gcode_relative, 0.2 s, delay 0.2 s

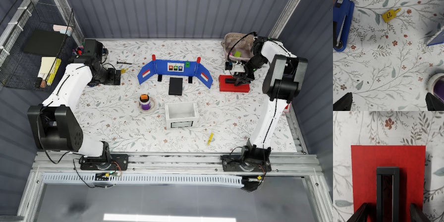R 415 -318 43, 2 34 -94, 100 -6 0, 50. L 330 297 153, 42 -1 -91, -3 -100 0, 90. Camera -196 23 840, 47 2 -88, 1 -100 -1

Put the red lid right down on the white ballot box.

T1 G91 G1 X-0.4 Y-0.4 Z0.2 A0.0 B-0.2 C-0.2 S0.0
T2 G91 G1 X0.0 Y0.0 Z0.0 A0.0 B0.0 C0.0 S90.6
